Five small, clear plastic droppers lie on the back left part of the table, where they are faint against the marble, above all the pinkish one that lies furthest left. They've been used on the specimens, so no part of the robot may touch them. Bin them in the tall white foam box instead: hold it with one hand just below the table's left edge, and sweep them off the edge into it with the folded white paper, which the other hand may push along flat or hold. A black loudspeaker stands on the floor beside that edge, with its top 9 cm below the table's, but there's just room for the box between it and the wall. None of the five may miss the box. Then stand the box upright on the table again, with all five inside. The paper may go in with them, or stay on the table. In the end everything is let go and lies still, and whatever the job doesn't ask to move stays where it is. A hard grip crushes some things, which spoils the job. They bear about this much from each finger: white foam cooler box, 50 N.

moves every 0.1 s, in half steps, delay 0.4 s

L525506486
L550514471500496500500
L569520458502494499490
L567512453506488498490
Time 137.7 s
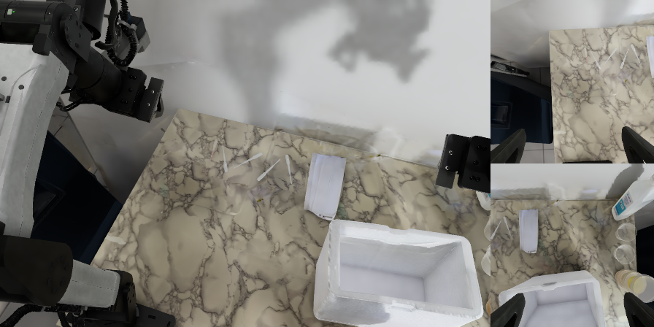C553 R578610327514586549595501470094 L449614369516589543594499466094

L560504457510482497495
L538498474510480497500
L539502478508480498494
L545506476508478498494
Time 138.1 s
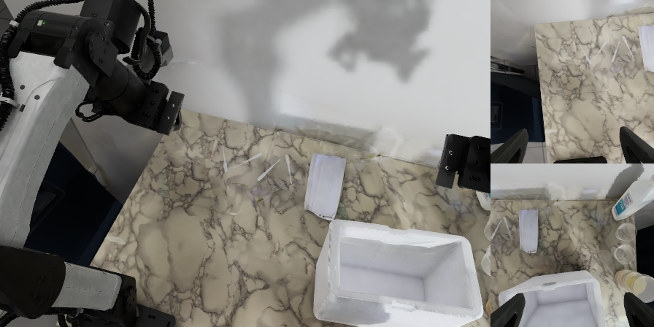C553 R578610327514586549595501470094 L459618364517590539592499461087

L559512466508482498500
L543506475507482496500
L537506478509478495494
L543506477510478497494
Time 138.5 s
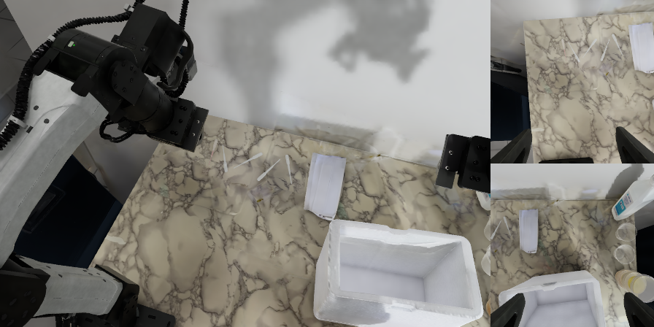C553 R578610327514586549595501470094 L469620357516590541593500464081

L559514468508480498500
L546512480506482498500
L543518485504478501494
L549518481506478500494
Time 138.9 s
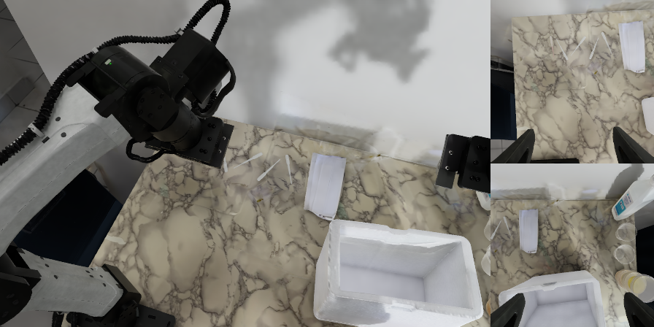C553 R578610327514586549595501470094 L479622351515589542594500466075

L562518469506482500500
L548510479508484498500
L547504482507482496493
L552500480508482493493
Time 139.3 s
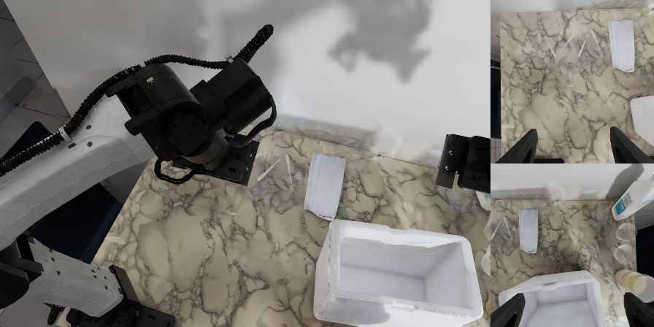C553 R578610327514586549595501470094 L488625345514589543595500468070

L567502474509482495500
L552500480508486498500
L551500481510484497494
L550500479510484497494
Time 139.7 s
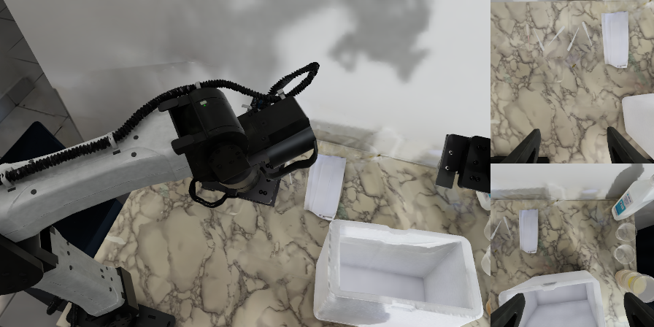C553 R578610327514586549595501470094 L498629338511589544596502471063

L560502471510484497500
L546504478506488500500
L544506479507486502494
L542504479507486502494
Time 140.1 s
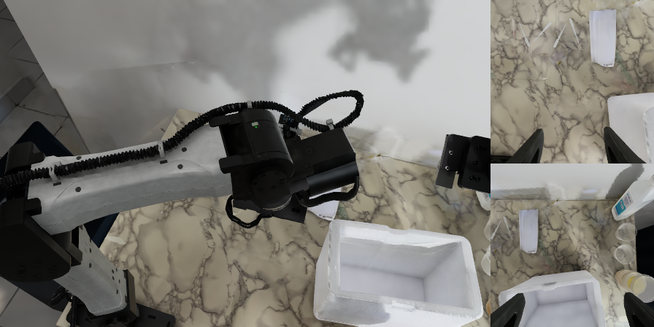C553 R578610327514586549595501470094 L509632333511589545597501474058

L545504476507488502500
L532508476506490507500
L511504488507490508500
L504500493509490508500
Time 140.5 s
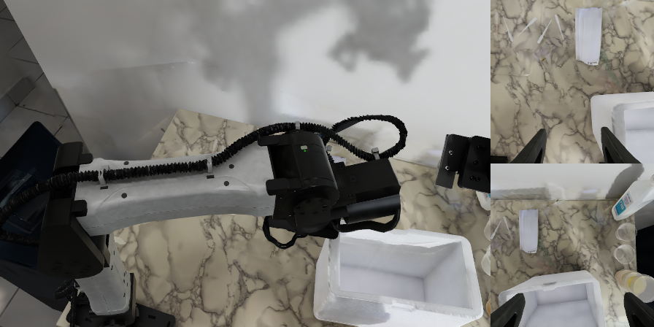C553 R578610327514586549595501470094 L520634327512588546597498477052

L499498496509492510500
L501498496509494510500
L499500496507494510500
L496500499507494510500
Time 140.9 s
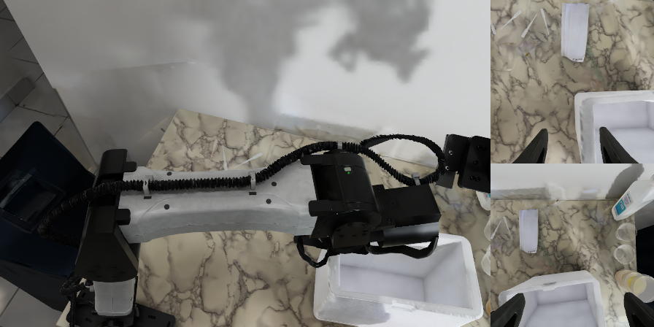C553 R578610327514586549595501470094 L529637322513588546598496480051

L496500499507494510500
L496500499507496510500
L495500497508496512500
L490500501508496512500
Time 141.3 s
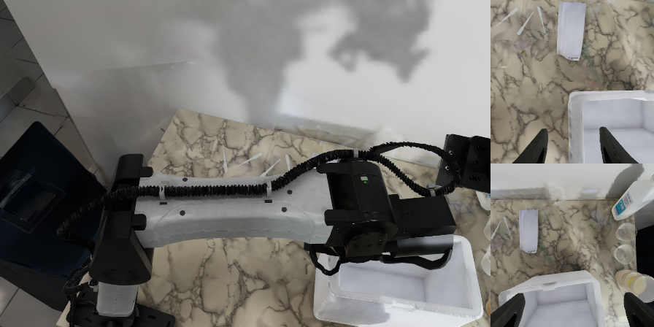C553 R578610327514586549595501470094 L532637320513588547598496482051

L485498505508496512500
L479498506508498512500
L480496508508498512500
L480496508508498512500
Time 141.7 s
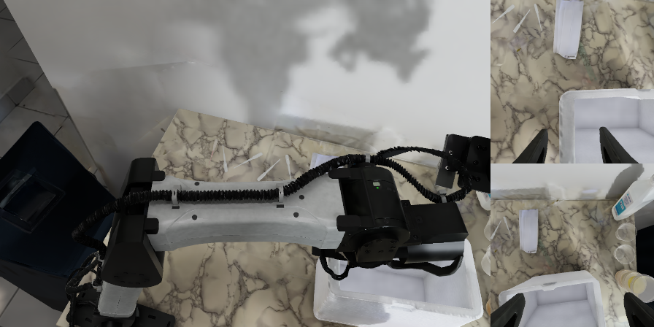C553 R578610327514586549595501470094 L535638319512588546598495483051

L480496508507498510500
L481498508507498510500
L487500504505498509500
L492500502504500505500
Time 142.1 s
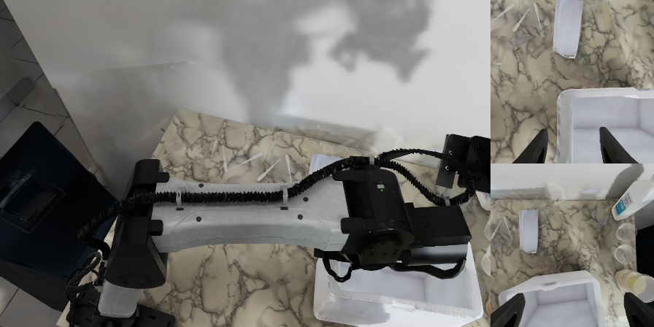C553 R578610327514586549595501470094 L535638319512588547598496483051

L496500501
hold
hold
hold
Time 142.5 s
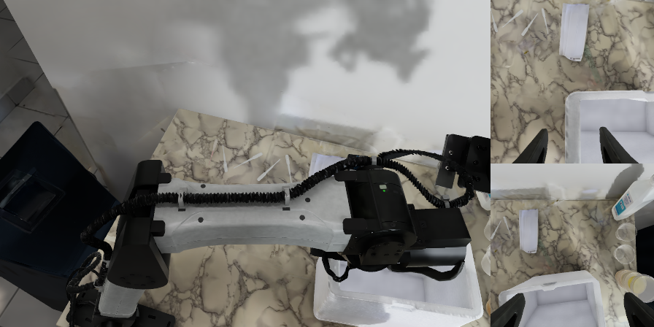C553 R578610327514586549595501470094 L533638320508587549599500484051

L498514499494500502500
L498528499488500502500
L497540497484500503500
L500544494481500499500
L509536495482500495500
L513526496483500493500
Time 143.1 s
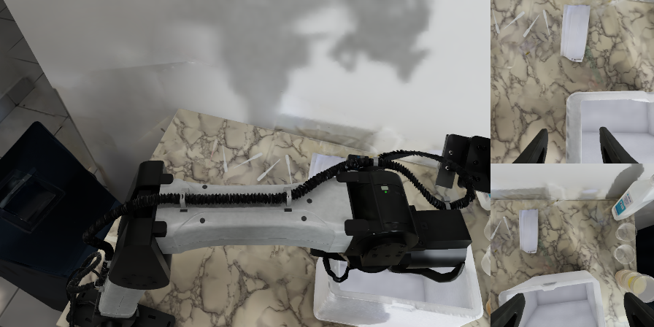C553 R578610327514586549595501470094 L532638320507586550599502484051

L515518495484502490500
L513518496485502492500
L511520497485502492500
L511518497485502492500
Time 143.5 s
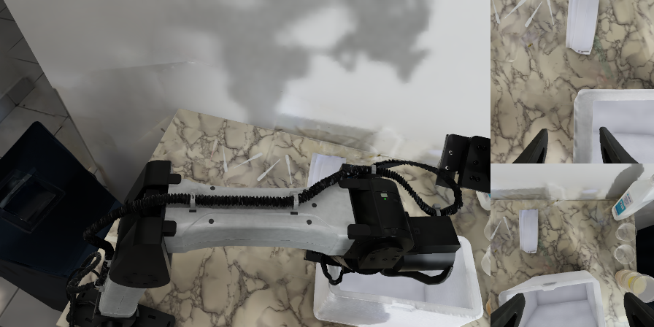C553 R578610327514586549595501470094 L530644319502589546599506485051

L511518497485502492500
L511510497487504491500
L511504497489504491500
L511500497491504492493
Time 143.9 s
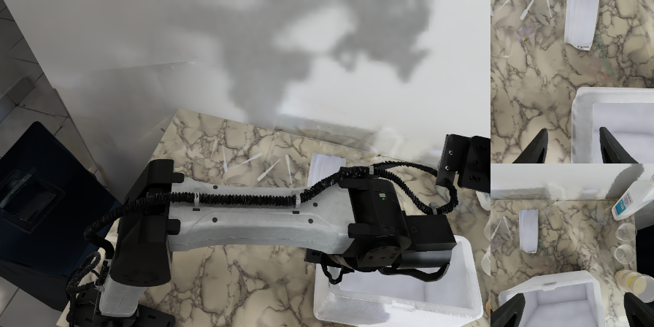C553 R578610327514586549595501470094 L531647319502590543599505485051

L512498498491502492493
L510496499493502492486
L510496499493502492486
L510496499493502492486
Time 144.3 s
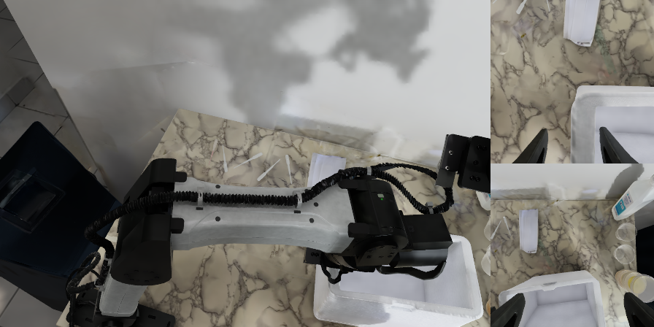C553 R578610327514586549595501470094 L531649319501591541599505485049

L506496498496502493486
L503494497496502495486
L499492498499500496486
L500492500499500498489
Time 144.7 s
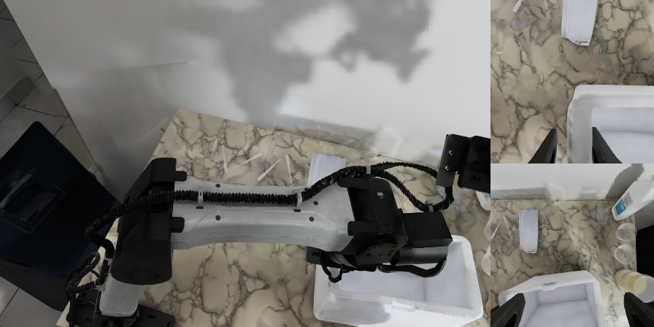C553 R578610327514586549595501470094 L532650319503592539599504485031

L498494501500500500490
L498498501501500502493
hold
hold
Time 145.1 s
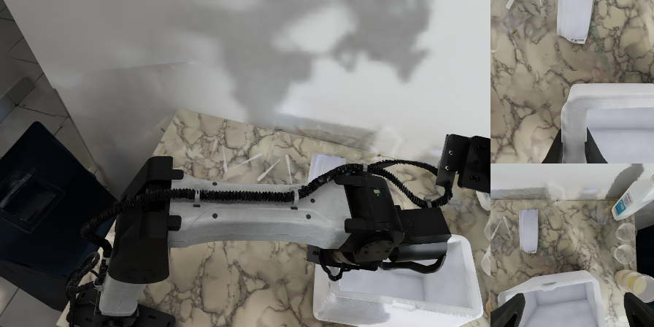C553 R578610327514586549595501470094 L532650319505593537599501484017

hold
hold
hold
hold
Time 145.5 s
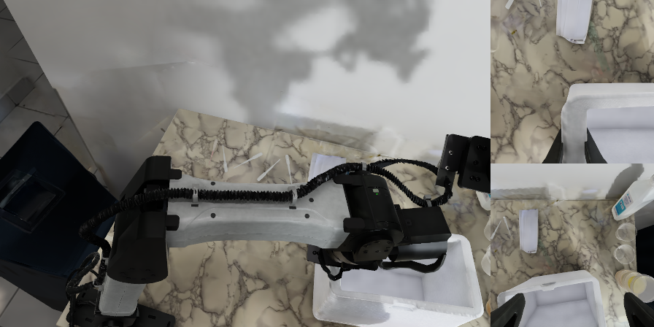C553 R578610327514586549595501470094 L532649319506593537599501484016

hold
L495472504501500498490
L494446508500500494490
L466420527500492494490
L437406546500486494490
L411428552499478498490
L403454546500476500490
L408484536499474502490
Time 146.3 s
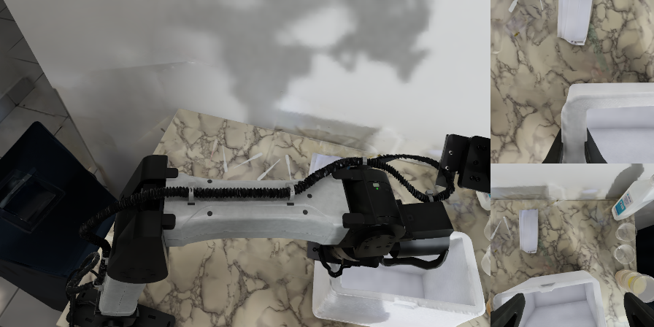C553 R578610327514586549595501470094 L532645319506593537599500484016

L433508520499480504490
L437514525499478504490
L434510530500474500490
L422506538499470498490
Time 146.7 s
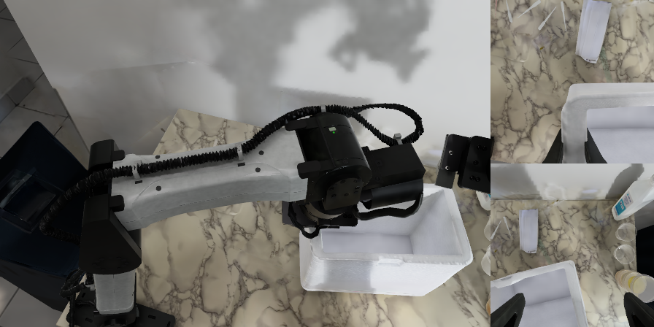C553 R578610327514586549595501470094 L520633328506592538600496494016

L442500528501476496490
L443500525501476496490
L437506527499474498490
L421512536500470500490
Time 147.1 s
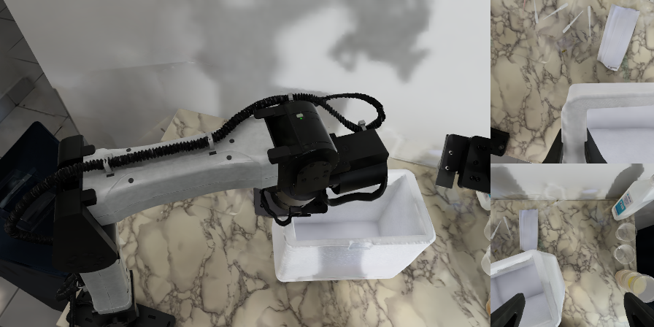C553 R578610327514586549595501470094 L509634333499593537600500505016

L439508527500476500490
L442506524500476500490
L439508527500474500490
L421512536500468500490
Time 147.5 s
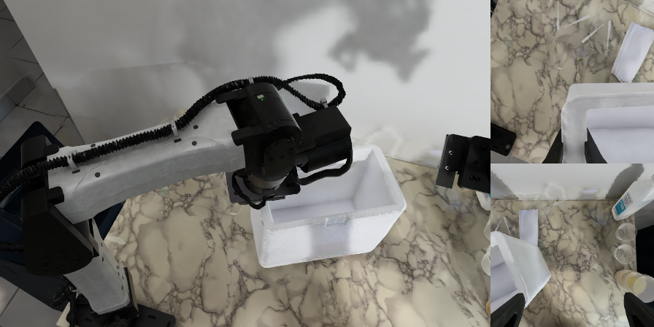C553 R578610327514586549595501470094 L499632338495593537599498517016

L439510525500476500490
L440506524500478500490
L439508527500476500490
L423512536499472502490
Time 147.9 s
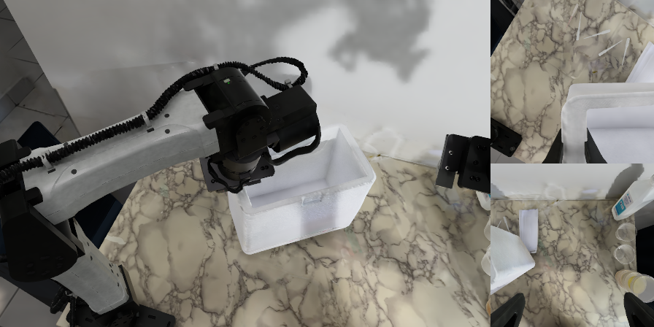C553 R578610327514586549595501470094 L488632344491593537595498530016

L442512524499480502490
L446510522498482501490
L441510526498480501490
L427510534498472501490
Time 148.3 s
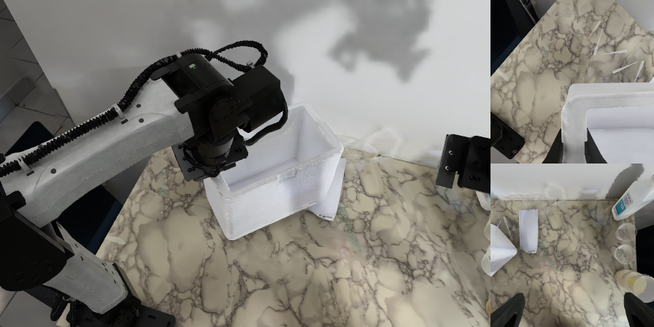C553 R578610327514586549595501470094 L477631350486592535590497544016

L449510524498482501490
L453510525500482500490
L446510529500480500490
L432510537500472500490
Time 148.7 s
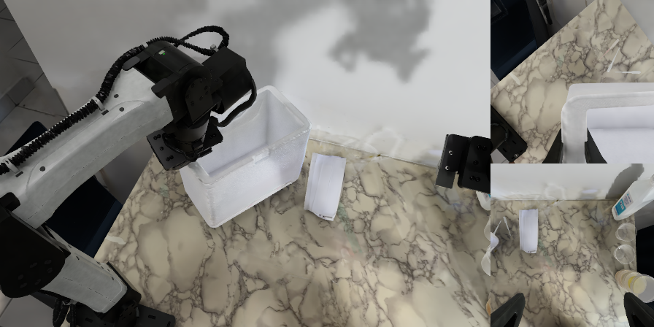C553 R578610327514586549595501470094 L466631355481593533582497557016

L428510545502470499490
L433508547501472498490
L437508554503474497490
L441508561503476497490
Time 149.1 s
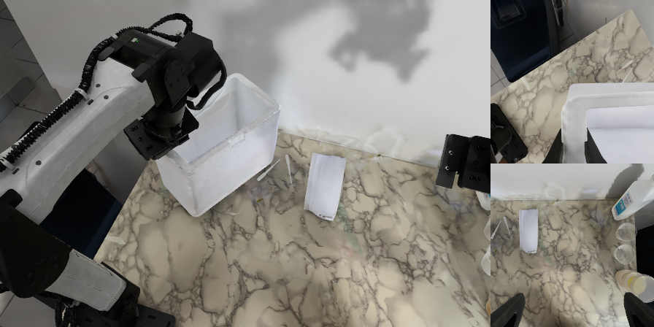C553 R578610327514586549595501470094 L455631359475593529573499568016

L443508567503476497490
L442508570505478496490
L461508560508486498490
L460508560508488498490
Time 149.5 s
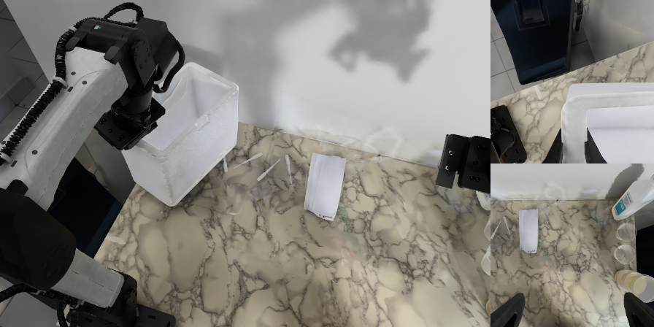C553 R578610327514586549595501470094 L441631363469593522559501581016

L453508566508488498490
L438508577508484498490
L452512564506488498490
L457512565506492498490
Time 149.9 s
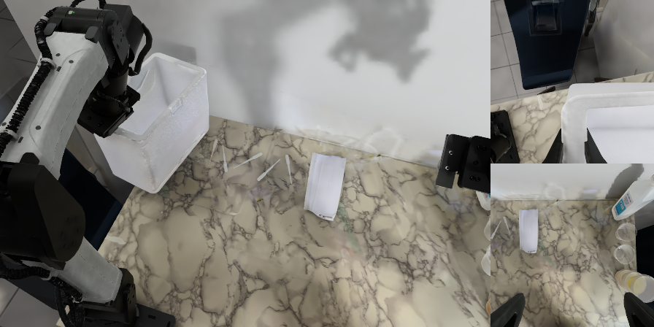C553 R578610327514586549595501470094 L430631368467593517548502588016

L451510567506494498490
L435510576508492498490
L450514563506494498490
L461532564506496498490
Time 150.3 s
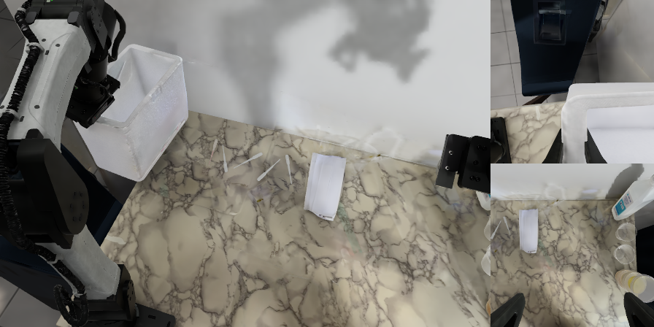C553 R578610327514586549595501470094 L421631375465593513540502592016

L471542563506498498490
L470548567508496498490
L468546566508494500490
L482544558510498499490
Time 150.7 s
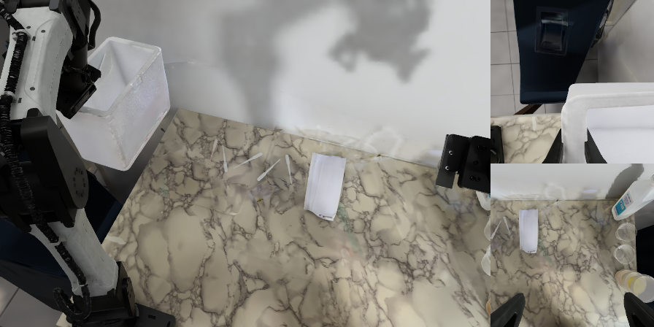C553 R578610327514586549595501470094 L411631380465593511534502594016

L494540550510500499490
L500538542510500499490
L504544534506500498490
L505548530
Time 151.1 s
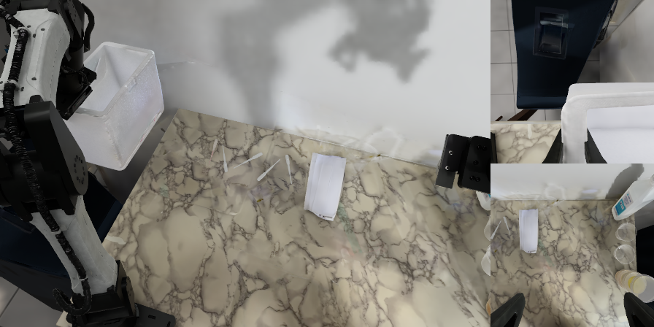C553 R578610327514586549595501470094 L407637385465593509532503595016

L507546529
L507546529
L507544529
L506538527506500498490
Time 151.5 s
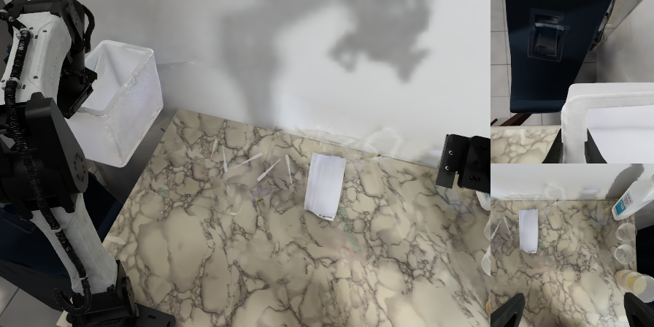C553 R578610327514586549595501470094 L406639387464593511531501595016

L506532525506500498490
L506528525
L505526524
L505526524
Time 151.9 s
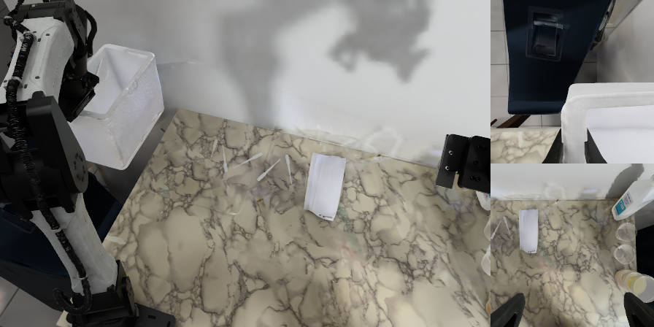C553 R578610327514586549595501470094 L406642388464593511531501595016

L507526523
L506522521
L505516517
L503512511
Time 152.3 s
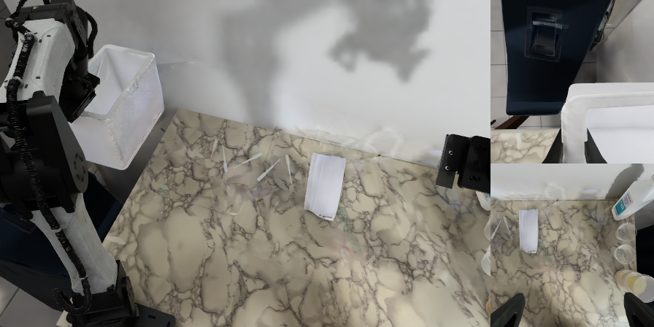C553 R578610327514586549595501470094 L406643388464593511531501595016

L501506504
hold
hold
hold
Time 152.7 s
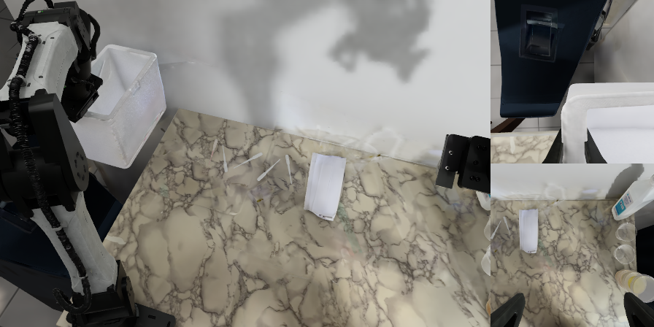C553 R578610327514586549595501470094 L406645391465593513532499595016

hold
R495518512504486499500 L506524500
R491536526508472498500 L511550503499500498490
R484548538513458496500 L514572504
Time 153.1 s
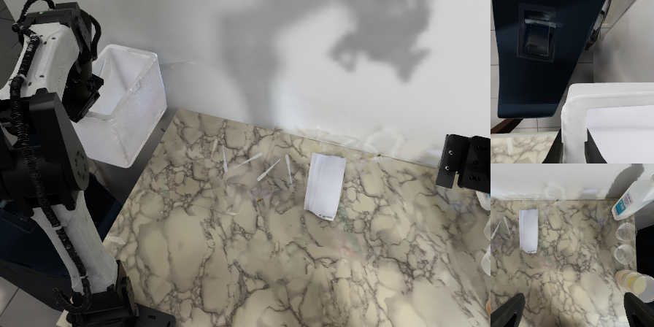C553 R578610327514586549595501470094 L406646391465593513532498595016

R483538549524450495500 L512576511501500498490
R483528555529446493500 L508572519506500498490
R484524559533444492500 L502568522508500500490
R483526561534444494500 L501566518508500500490
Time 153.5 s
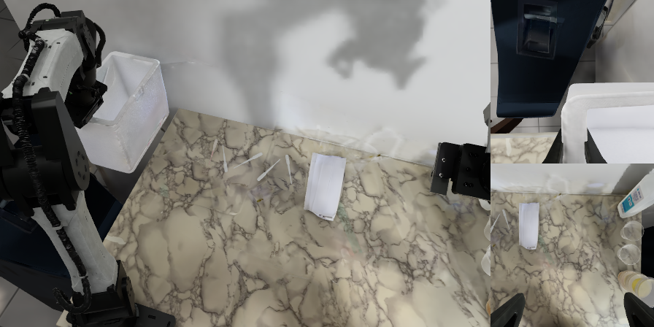C553 R576616327510588546597502476094 L408651390466593511532501595016

R481528562532442497500 L499564519508500500490
R481530562533442498500 L499562519509500502490
R482536564531440499500 L499564519507500502490
R481544562528442502495 L499564517506500500490
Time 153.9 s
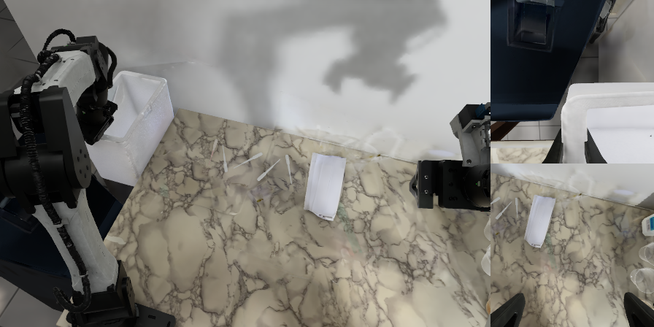C553 R574627333497585552600504500094 L409664389467594509532502595016

R480544560528442504495 L497562518506500500490
R479542556529442506500 L496560516506500500490
R479544554529442506500 L498558513506500500490
R478544552528442508500 L498558513
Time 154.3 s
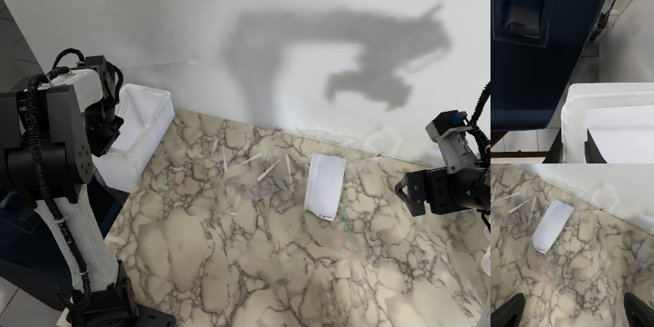C553 R571635340481580557597504526094 L410676390467594510532501595016

R475544549526442509500 L497558511505500496490
R475542547524442511500 L497556511505500496490
R476532551528442510500 L497554511503500495490
R474526552529442512500 L498554509
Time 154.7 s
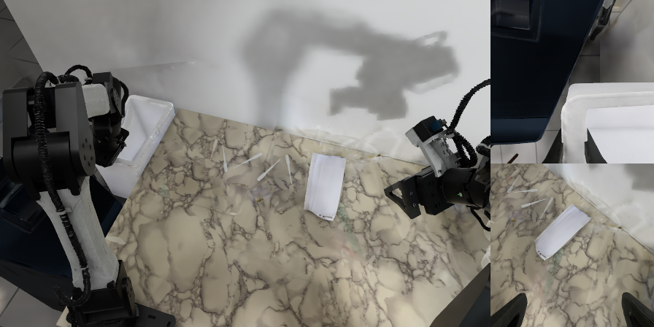C553 R569645348464575556586504550090 L410686390467594510532501595016

R470530547525442515500 L496556507502500493490
R460542539518442520495 L497556503500500494490
R453548531513444521495 L497554503500500494490
R455534516508458519500 L495538504
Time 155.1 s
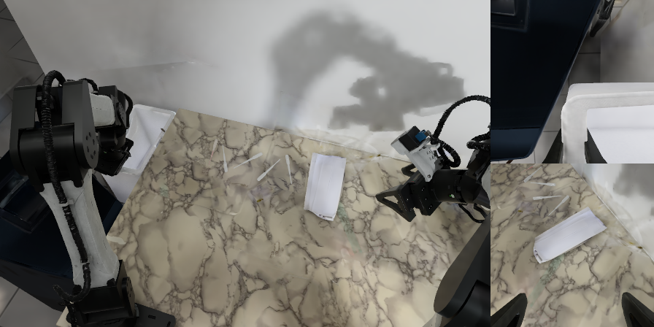C553 R569657355447569549570504571090 L410696390469595510532500595016

R458526506505468517500 L499524498501502496490
R463520503503474516500 L503512495501500496490
R466520506501478516500 L507508494500500494490
R467522502496484516500 L506506492
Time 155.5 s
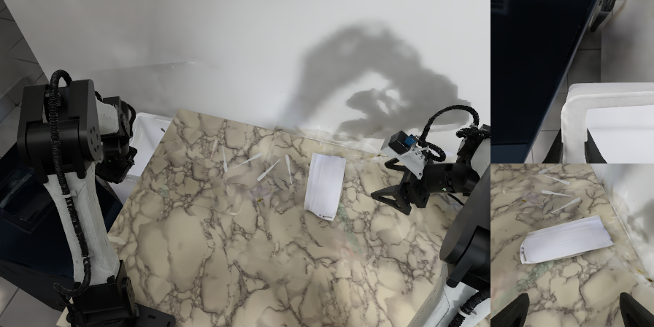C553 R567667363433564539549499587086 L411705390472595510531500595016

R468518497494486516500 L507504494
R470508498494490516500 L508502493499500496490
R475506499494492516500 L507498494
R474506495494492514500 L507498494499500496490
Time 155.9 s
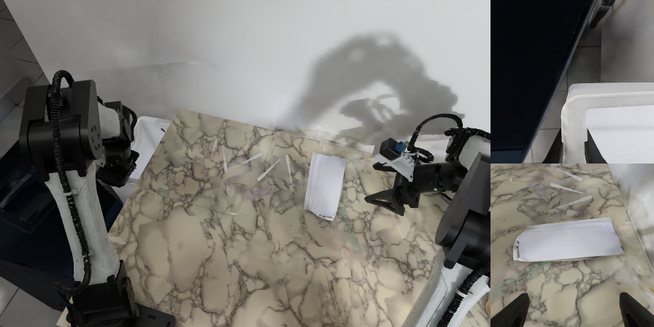C553 R565674365429562532538496592086 L412707390474596510532499595016

R474506495494492514500 L508498493
R472506498492492515500 L509496495501500496490
R472508498492494515500 L509494495
R475502495492496515500 L508492498
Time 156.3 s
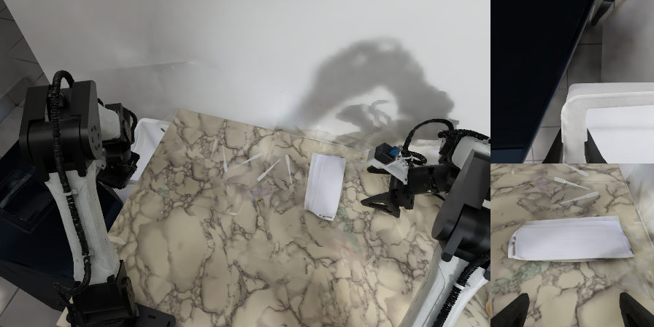C553 R564678366427562529533496594086 L413708389475596509531499595016

R476496490492496515500 L505490503
R479494492492498515500 L504488505
R479494492492498515500 L502488506
R479494492490498516500 L502488506
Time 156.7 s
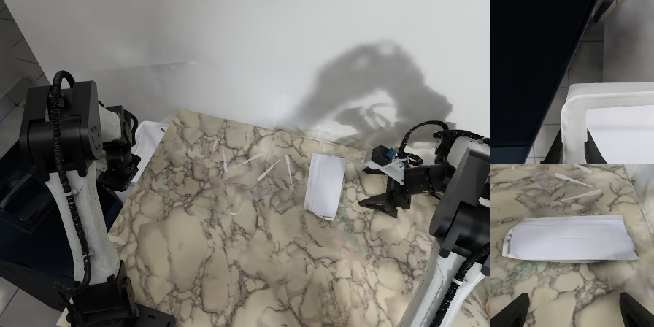C553 R563680367426562527531495595086 L414709387477597508531500595016

R479494492490498516500 L501488504
R481492491491500513500 L501488504
R484492490493500511500 L501488504
R489492493494500508500 L499490504
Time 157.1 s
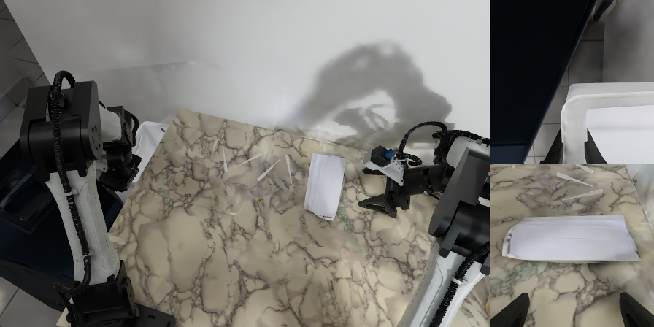C553 R562680367426562527530495595086 L414709387477597508531499595016

R494494493 L499490504
L499494502
hold
hold
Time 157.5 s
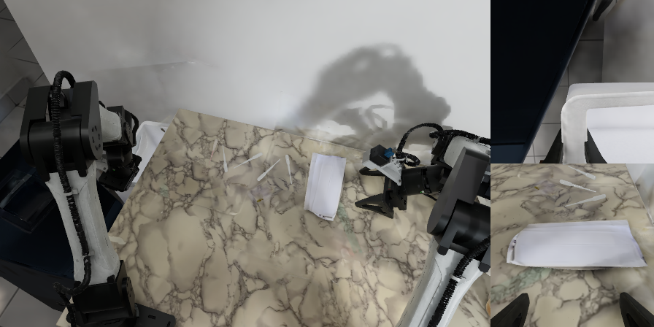C553 R560680367423559524530499596086 L415709387477597508531499595016

hold
hold
hold
hold
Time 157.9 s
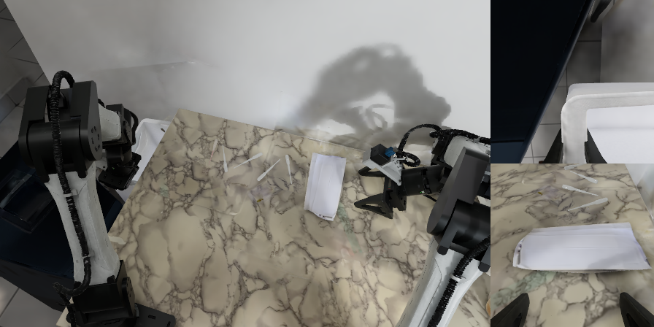C553 R560679366421557524530501595086 L415708388477597510531498595016

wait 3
R500520508
R498538513
R493552519
R491558526
R478540532505504496500
R464524534505506496500
R450522528501510496500
R442522522496514495500
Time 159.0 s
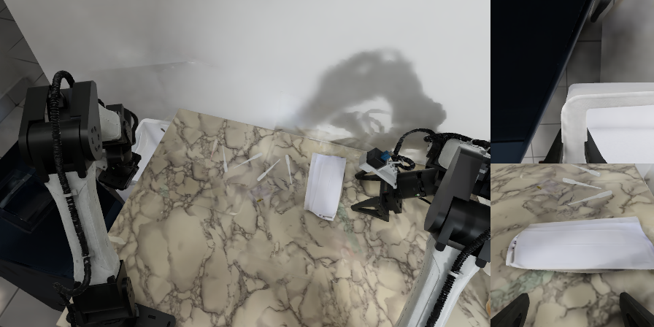C553 R558684366421557522528503596086 L415708388477597510531498595016

R443522519495516489500
R446522522494518487500
R447522526494516487500
R450524528493516485500
